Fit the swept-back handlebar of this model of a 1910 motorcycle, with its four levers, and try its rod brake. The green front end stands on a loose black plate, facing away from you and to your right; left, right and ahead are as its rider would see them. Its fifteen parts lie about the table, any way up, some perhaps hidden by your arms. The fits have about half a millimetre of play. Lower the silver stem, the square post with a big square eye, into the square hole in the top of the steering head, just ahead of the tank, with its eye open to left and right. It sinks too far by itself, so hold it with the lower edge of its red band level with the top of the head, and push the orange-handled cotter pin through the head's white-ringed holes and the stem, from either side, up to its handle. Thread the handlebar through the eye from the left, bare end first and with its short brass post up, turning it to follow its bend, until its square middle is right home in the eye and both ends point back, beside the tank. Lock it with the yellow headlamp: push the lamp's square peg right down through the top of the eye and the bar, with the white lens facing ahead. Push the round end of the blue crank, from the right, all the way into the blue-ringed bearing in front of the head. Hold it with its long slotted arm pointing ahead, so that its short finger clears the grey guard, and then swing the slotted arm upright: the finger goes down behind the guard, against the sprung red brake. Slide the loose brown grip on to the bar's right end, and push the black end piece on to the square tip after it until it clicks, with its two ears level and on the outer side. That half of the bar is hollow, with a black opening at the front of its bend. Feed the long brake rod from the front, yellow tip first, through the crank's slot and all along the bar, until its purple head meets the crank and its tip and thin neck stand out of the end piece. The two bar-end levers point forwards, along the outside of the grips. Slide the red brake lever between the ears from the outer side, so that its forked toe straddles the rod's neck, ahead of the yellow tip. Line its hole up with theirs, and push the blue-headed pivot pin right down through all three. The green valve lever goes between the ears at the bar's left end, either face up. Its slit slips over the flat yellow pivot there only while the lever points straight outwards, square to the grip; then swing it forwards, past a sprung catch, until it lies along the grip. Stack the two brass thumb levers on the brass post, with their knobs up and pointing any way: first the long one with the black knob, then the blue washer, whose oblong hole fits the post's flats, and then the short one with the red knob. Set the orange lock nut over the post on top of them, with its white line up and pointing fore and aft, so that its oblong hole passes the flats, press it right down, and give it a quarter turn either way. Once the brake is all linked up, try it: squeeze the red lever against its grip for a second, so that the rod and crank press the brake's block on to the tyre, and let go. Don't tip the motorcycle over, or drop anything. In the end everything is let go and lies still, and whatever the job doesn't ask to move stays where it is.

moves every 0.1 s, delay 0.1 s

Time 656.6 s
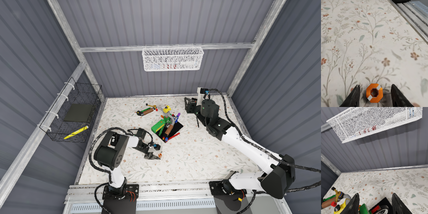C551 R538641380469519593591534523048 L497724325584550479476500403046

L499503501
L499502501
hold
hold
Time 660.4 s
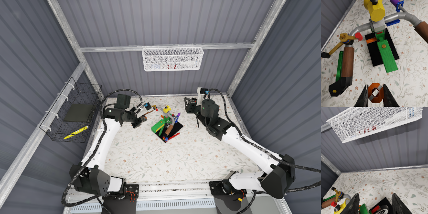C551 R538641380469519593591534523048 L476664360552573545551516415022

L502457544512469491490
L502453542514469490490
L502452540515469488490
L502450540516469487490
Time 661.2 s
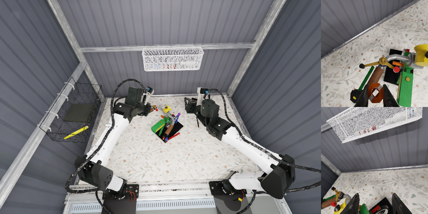C551 R538641380469519593591534523048 L481654377527564572588514454022

L508475530515471485490
L509479527515472485490
L509481523515475486490
L508484520514477486490
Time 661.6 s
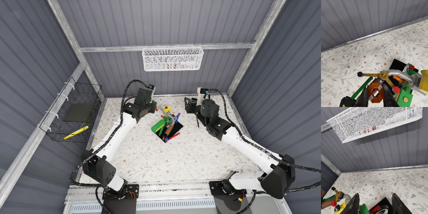C551 R538641380469519593591534523048 L486655382515560579597508476022

L508486517513481488490
L508487515513484489490
L507489513512488490490
L504490512512490491490
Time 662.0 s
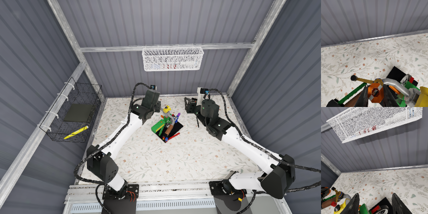C551 R538641380469519593591534523048 L489658384507556582599504489022

L503489511511492493490
L502486510511494494490
L503486509510496494490
L502487508509496495490
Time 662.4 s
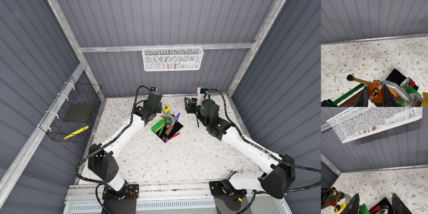C551 R538641380469519593591534523048 L489660385504555583600503493022

L501489507509497495490
L501489507509497495490
L502488507508497495490
L502482507509497495490
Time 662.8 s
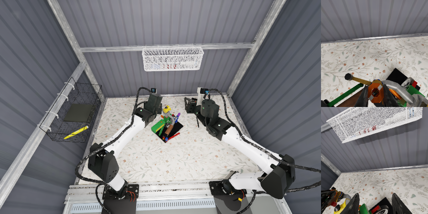C551 R538641380469519593591534523048 L489663385504555583600503494022

L502482506508498495490
L502482506508498496490
L502482506508498496490
L502482506508498496490
L502483506508498496490
L501485505507498496490
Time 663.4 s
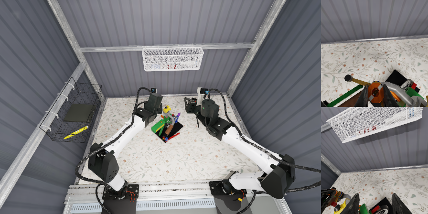C551 R538641380469519593591534523048 L490661386504553585600501495022

L500488503505499497490
L500492501503500498490
L499495499
L499497499
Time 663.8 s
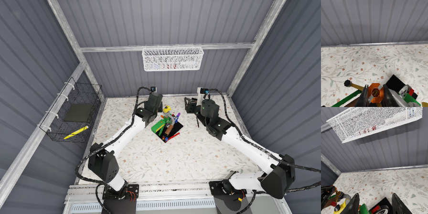C551 R538641380469519593591534523048 L490659388504549587600499496022

L499497498
L499496498
L499497498
hold
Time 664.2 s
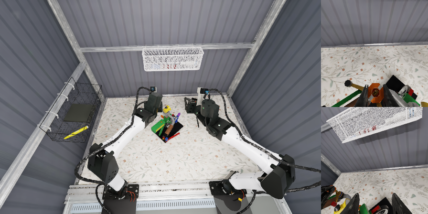C551 R538641380469519593591534523048 L490658387504548587600499496022

hold
L500503500
L500503500
L501503500
L501502500
L501502500
L501502500
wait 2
L499503501
L499503501
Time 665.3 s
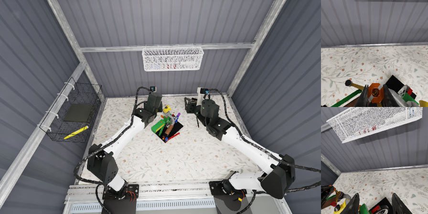C551 R538641380469519593591534523048 L490658387505548587600498495022

L498505501500499500490
L498505502
L498505503
L498502503
L499502504
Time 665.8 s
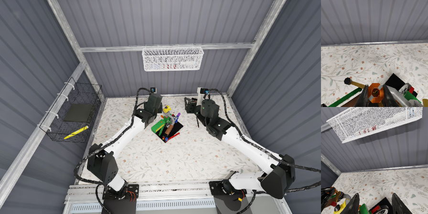C551 R538641380469519593591534523048 L490661387505550587600499495022

L499502503
L499501504
L499501504
L499502503
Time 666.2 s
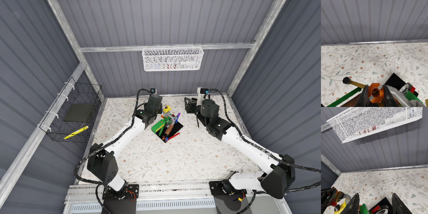C551 R538641380469519593591534523048 L490662387504550587600499495022

L499502503
L499502503
L499504502
L499504501
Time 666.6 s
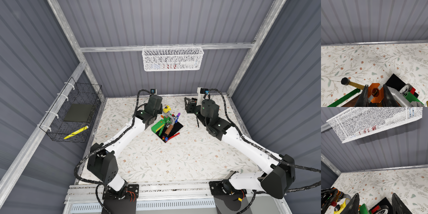C551 R538641380469519593591534523048 L490663387505548587600498495022

L498504501
L498504500
L498504500
L498504500
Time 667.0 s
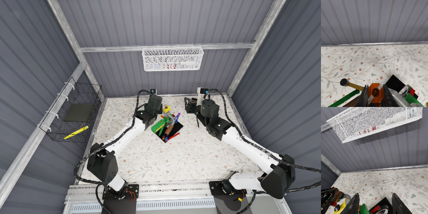C551 R538641380469519593591534523048 L491663387505548588600498495022

L498504500
L497504500
L497504500
L498504500
L498504499
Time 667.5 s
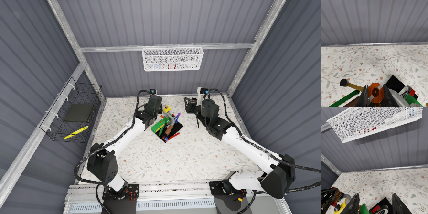C551 R538641380469519593591534523048 L491663388505547588600498495022

L498503499
L498503499
L498503499
L497501499
L497500498
L497500498
L496501498
L495501498
L495501498
L495502498
L497502498
L499498499
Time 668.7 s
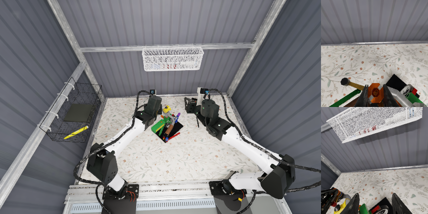C551 R538641380469519593591534523048 L490664387505548587600498496022

L500498500
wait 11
L501500500500499500490
L502502500
L501504500
L501505500
L500505500
L500505500
L500505500
L500505500
L500505500
L500505500
L500504500
L500503500
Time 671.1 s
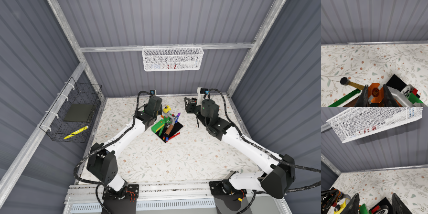C551 R538641380469519593591534523048 L490665387504548588600498497022

L500503500
L500503500
L501502500
L501502500
hold
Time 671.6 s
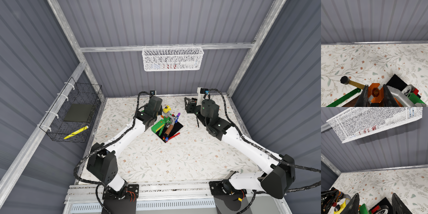C551 R538641380469519593591534523048 L490665387503548588600499497022

hold
L505500501500505500490
L509499501500511501490
L510499500501516501490
L510499499501520501490
L509499498501522500490
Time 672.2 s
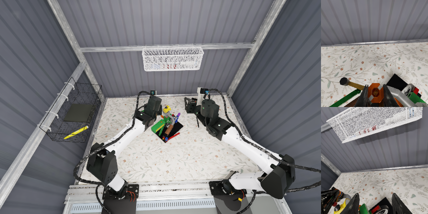C551 R538641380469519593591534523048 L490665387509548587600500490022

L510499497501524501490
L510500496501525501490
L509500495501525501490
L509500495501525501490
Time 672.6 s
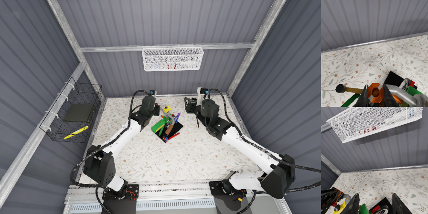C551 R538641380469519593591534523048 L490665387524547585596499473022

L509500494501525502490
L509500494501525502490
L508500493502525502490
L507500493502525502490
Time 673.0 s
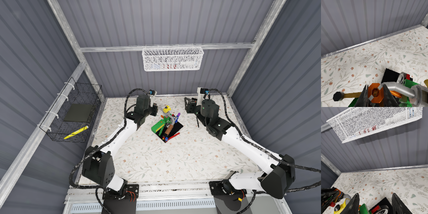C551 R538641380469519593591534523048 L490665387539548579589500455022

L506500493502524502490
L507501493501524501490
L508501493501524501490
L507501494501524501490
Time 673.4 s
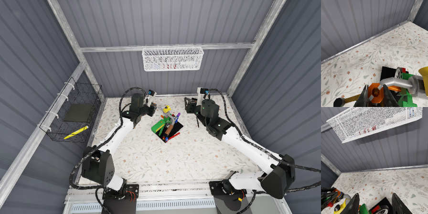C551 R538641380469519593591534523048 L490665386552547571580501440022

L507501494500524501490
L506501494500524501490
L506502493500523501490
L506502493501523501490
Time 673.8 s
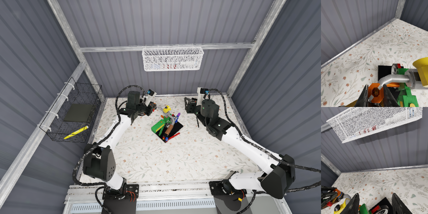C551 R538641380469519593591534523048 L490665386564547561568502427022

L505502492500522501490
L505502492500522501490
L504502493500521500490
L504502492500521500490
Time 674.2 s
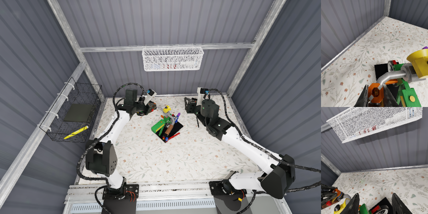C551 R538641380469519593591534523048 L490665386572548550555503417022

L503502492500520500490
L503502492500519500490
L502502492500519499490
L502502492499518499490
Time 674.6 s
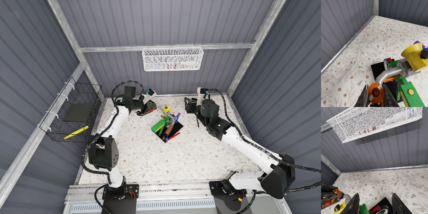C551 R538641380469519593591534523048 L489665385578549539542504409022

L502502492499517499490
L502502492499516499490
L501502493499516498490
L501502492499516498490
